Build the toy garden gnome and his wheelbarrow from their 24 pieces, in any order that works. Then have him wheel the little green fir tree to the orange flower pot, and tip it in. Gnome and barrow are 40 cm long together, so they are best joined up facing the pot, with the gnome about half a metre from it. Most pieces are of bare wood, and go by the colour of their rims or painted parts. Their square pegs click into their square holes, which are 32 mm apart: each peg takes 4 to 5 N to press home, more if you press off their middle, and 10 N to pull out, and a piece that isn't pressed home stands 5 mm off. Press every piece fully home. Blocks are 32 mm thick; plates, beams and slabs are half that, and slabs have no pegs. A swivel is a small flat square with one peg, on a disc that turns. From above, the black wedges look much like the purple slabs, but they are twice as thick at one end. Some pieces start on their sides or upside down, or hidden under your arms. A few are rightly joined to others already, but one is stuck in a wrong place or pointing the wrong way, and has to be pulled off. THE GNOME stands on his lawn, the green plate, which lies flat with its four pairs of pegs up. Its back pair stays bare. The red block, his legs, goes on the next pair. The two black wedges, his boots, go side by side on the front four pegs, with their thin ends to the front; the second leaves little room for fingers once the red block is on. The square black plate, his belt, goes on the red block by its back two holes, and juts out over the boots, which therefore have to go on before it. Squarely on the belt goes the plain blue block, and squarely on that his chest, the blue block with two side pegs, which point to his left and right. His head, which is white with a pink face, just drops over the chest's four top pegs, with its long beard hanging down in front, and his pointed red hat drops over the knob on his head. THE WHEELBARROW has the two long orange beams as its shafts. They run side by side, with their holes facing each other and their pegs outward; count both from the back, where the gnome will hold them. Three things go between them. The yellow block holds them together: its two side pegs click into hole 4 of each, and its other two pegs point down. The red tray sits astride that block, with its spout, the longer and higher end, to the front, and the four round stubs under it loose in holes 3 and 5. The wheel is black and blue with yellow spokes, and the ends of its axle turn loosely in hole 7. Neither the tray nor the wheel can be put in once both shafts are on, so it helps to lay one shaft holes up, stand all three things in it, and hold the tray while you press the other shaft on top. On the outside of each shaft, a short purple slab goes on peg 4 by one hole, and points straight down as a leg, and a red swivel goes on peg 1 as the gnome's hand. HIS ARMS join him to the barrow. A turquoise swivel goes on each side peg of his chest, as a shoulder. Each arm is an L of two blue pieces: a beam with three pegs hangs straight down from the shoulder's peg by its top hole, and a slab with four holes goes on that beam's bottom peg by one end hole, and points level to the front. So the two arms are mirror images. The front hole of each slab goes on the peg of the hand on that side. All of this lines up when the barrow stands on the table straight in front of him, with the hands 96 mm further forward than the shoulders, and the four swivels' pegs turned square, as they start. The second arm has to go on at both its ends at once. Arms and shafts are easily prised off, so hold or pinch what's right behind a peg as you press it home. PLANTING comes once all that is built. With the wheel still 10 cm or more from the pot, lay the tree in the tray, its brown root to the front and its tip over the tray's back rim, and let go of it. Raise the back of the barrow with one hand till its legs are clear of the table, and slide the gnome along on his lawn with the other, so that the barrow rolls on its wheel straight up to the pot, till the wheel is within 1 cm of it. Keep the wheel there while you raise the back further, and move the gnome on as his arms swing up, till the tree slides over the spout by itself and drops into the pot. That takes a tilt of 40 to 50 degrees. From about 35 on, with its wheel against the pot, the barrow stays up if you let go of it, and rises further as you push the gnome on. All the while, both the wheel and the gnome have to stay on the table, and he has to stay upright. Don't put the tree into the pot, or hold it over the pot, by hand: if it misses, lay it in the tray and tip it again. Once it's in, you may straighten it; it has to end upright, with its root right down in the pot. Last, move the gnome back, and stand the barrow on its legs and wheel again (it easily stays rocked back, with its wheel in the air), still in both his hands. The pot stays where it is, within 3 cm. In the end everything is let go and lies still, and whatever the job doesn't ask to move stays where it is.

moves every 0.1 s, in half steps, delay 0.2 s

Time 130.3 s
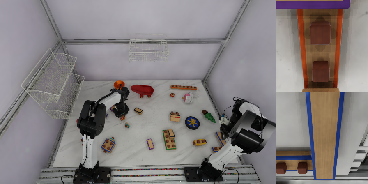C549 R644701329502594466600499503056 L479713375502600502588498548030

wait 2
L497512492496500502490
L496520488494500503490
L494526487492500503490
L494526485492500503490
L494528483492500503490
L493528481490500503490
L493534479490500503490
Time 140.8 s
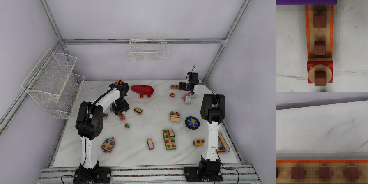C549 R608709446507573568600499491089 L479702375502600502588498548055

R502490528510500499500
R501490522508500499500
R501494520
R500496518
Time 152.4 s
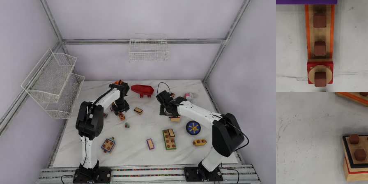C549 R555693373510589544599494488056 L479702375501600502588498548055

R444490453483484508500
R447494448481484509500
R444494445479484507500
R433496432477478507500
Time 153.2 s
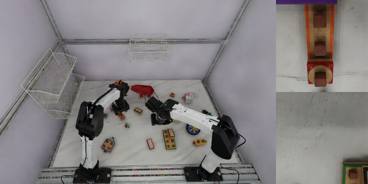C549 R538692353502597525599495510056 L479702375501600502588498548055

R451514414472480502500
R457516419474482501500
R466512438478488503500
R472516451482492502500
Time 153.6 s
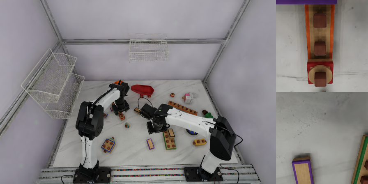C549 R533695339502599513598495521056 L479702375501600502588498548055

R477522461486494502500
R479530462486492502500
R483532464486492502500
R483524474488494504500
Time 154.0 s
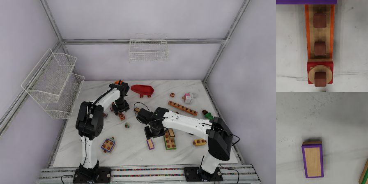C549 R530697333502600507596496526056 L479702375501600502588498548055

R480522482493496505500
R478520487495496505500
R480524486495496505500
R482524488495498505500
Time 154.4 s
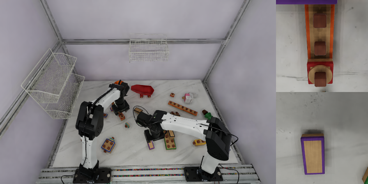C549 R530700329504600503596496528056 L479702375501600502588498548055

R482524488495498505500
R481520490495498505500
R481514490495496507500
R481510492495496507500
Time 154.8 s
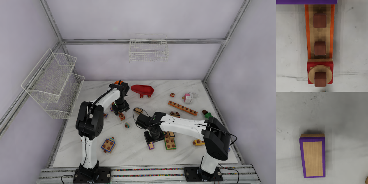C549 R530703328504600503596495528056 L479702375501600502588498548055

R483506492495498507500
R483504492497498506500
R483504494497498504500
R485504494497498504500
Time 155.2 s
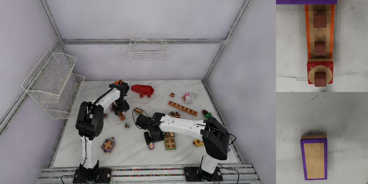C549 R530704328504600502596496528056 L479702375501600502588498548055

R483502494497496504500
R483502494497496504500
R483502494497496504500
R483502494497496504500
R483502494497496504500
R485502494497498504500
R486500498
R490498501
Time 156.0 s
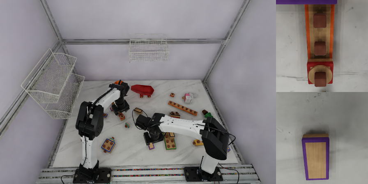C549 R529705327504600501596496529056 L479702375501600502588498548055

R490496503
R492496503
R492496503
R492496503
R492496503
R492496503
R492496503
R494496503
R496498502
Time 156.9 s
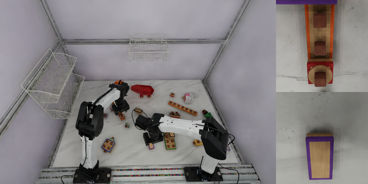C549 R529705327503600500596497529056 L479702375501600502588498548055

hold
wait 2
R499520504
R497538508
R499544508500502502500
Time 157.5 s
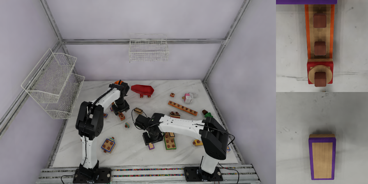C549 R528705327502600501596498529056 L479702375501600502588498548055

R504548503
R508542501
R506538501
R508534501
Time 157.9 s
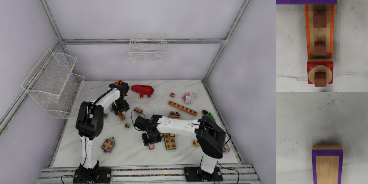C549 R526710328501600501596499529056 L479702375501600502588498548055

R510524499
R510522499
R512524496
R514528496
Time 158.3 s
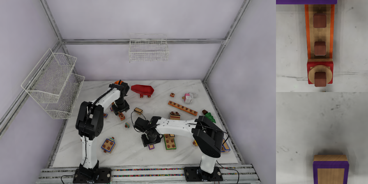C549 R526714328500600502596500529056 L479702375501600502588498548055

R516532496
R514524496
R514518498
R514512496
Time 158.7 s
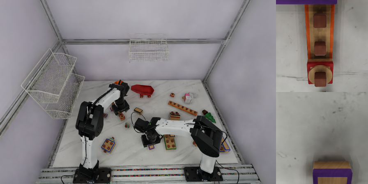C549 R526716328500600502596500529056 L479702375501600502588498548055

R514510496
R516510496
R518512496
R518510496
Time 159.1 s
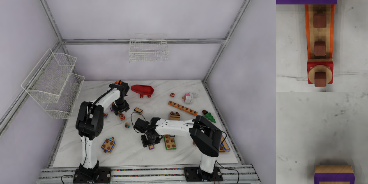C549 R525717329499600502596500529056 L479702375501600502588498548055

R515510494
R516510496
R518510496
R518510496
R517510494
R517510494
R517510494
R518510496
R518510496
R514508496
R510506497
R512506496
R510506497
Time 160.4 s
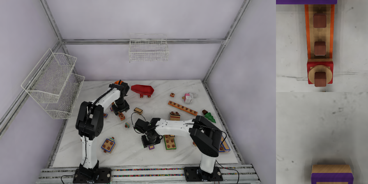C549 R526717328500600502596500529056 L479702375501600502588498548055

R508504499
R506504499
R506502499
R506502499
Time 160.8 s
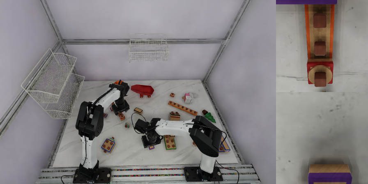C549 R526718328500600501596499529056 L479702375501600502588498548055

R506502499
R506502499
R506502499
R506504499
R504502499
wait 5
R500500502500500500460
R500500502500500500460
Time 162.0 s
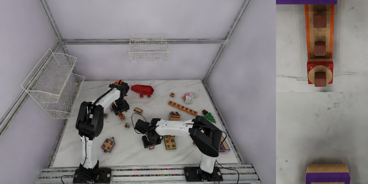C549 R527718328501600501596499529056 L479702375501600502588498548055

R500500500500500500464
R500500500500500500471
R500500500500500500470
R500500500500498500470
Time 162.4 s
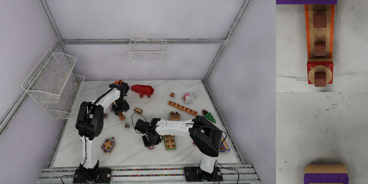C549 R527718328501600501596499528031 L479702375501600502588498548055

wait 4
R500486500
R500470502
R501446510500504500490
R499420520502506502490
R504412544502512504490
